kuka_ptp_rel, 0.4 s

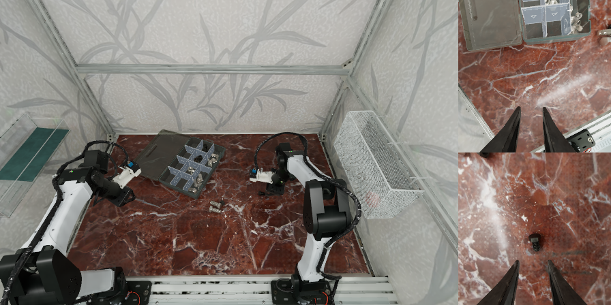R joints 5 109 79 -54 -16 -71, 365 -228 56, 7 28 -96, 97 -24 1, 40. L joints 7 76 66 -63 14 36, 281 301 160, 31 -19 -93, -51 -86 0, 30. Camera -118 -62 888, 64 0 -77, 0 -100 0

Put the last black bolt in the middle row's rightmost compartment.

R: PTP_REL {A1 -0.17, A2 -0.32, A3 -0.74, A4 0.84, A5 -0.33, A6 0.09}
R: GRIP(40.1)
L: PTP_REL {A1 0.99, A2 -0.85, A3 -2.52, A4 1.38, A5 0.22, A6 0.95}
L: GRIP(31.0)
